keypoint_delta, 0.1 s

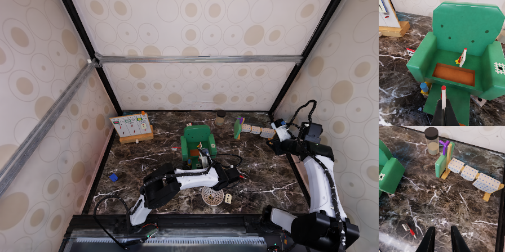R 395 643 431, -25 71 66, 94 0 35, 19. L 66 761 392, -32 47 83, 94 1 35, 3. Camera 884, 0 77 64, 100 -1 0

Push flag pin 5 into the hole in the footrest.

R500500501496500499505500502 L501510498495501497503500500
